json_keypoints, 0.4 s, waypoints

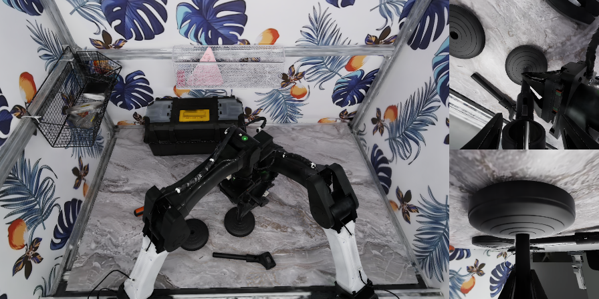R 274 -8 72, -48 51 -71, -73 -68 1, 15. L 282 -2 179, 2 -2 -100, 68 -73 3, 60. Camera -118 54 883, 64 -1 -77, -2 -100 0
{"right": {"points": [332.0, -69.4, 157.1, 286.7, 4.1, 71.8, 260.9, -20.1, 72.1]}, "left": {"points": [279.6, 0.7, 299.4, 309.3, -31.2, 180.5, 254.3, 27.4, 178.3]}}

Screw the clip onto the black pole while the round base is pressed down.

{"right": {"points": [331.8, -68.7, 155.6, 280.7, -1.2, 69.9, 266.1, -14.9, 70.1]}, "left": {"points": [278.9, 0.9, 298.3, 293.8, -15.3, 178.6, 266.3, 14.0, 178.0]}}
